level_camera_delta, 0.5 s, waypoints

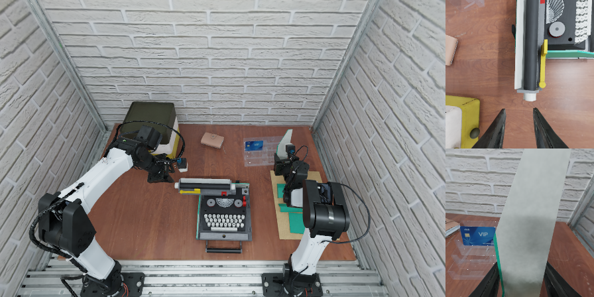R 273 786 598, -7 21 98, 100 -5 8, 52. L -188 736 457, 43 89 15, 2 16 -99, 38. Camera 905, 1 78 63, 100 -1 0

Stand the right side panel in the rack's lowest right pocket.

R498495506502498506489 L494510491496503503501
